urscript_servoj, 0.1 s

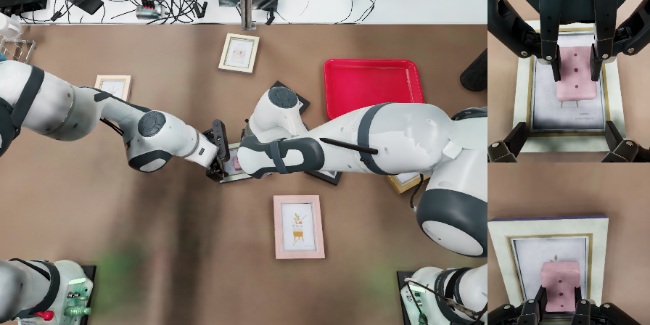R joints 54 35 -1 -111 29 154 106, 384 11 38, -6 27 -96, -98 -20 0, 35. L joints -12 36 -28 -131 37 183 10, 384 77 19, 8 -41 -91, -98 -20 0, 89. Camera 10 -22 973, 36 3 -93, 2 -100 -3
servoj([0.9481, 0.6025, -0.0255, -1.9392, 0.5142, 2.6859, 1.8499]) # right
rq_move(154) # right
servoj([-0.2066, 0.6279, -0.4882, -2.2926, 0.6527, 3.1928, 0.1695]) # left
rq_move(0) # left

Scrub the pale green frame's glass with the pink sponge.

servoj([0.9239, 0.5660, -0.0178, -2.0084, 0.5337, 2.7102, 1.8076]) # right
rq_move(254) # right
servoj([-0.2176, 0.6401, -0.4746, -2.2913, 0.6534, 3.1941, 0.1681]) # left
